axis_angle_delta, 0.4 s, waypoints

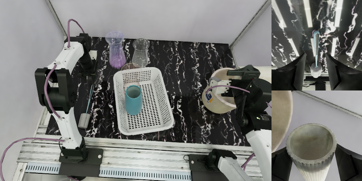R 329 -384 283, 92 -20 -33, 36 18 91, 76. L 378 321 90, 4 0 -100, -1 -100 0, 38. Camera -38 57 810, 45 1 -89, 6 -100 2

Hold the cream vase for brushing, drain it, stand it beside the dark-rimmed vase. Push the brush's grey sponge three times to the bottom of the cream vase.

right position: 0.0 -2.3 1.7; rotation: -0.79 -0.40 -0.46 14.2; gripper: 3.5
left position: -0.8 -0.1 -0.7; rotation: 0.00 0.99 0.17 2.9; gripper: 3.9
